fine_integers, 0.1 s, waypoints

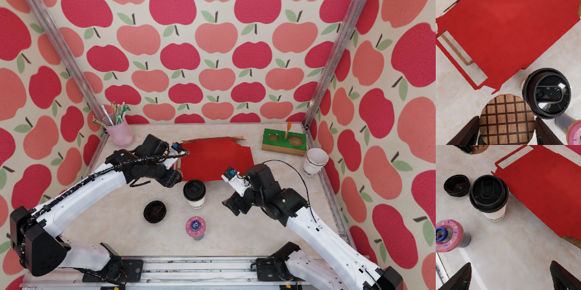R 206 -122 184, 44 57 -70, 79 -62 -1, 84. L 283 94 192, 38 -32 -87, -63 -78 1, 57. Camera -139 -82 861, 65 1 -76, -1 -100 -2
20596,-12194,18440,-23497,-11378,-9837,8353,28302,9438,19151,27038,-9566,7208,5702

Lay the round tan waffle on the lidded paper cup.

20926,-12023,18964,-23331,-11360,-10260,8402,25229,7332,22398,25924,-10825,7475,5233
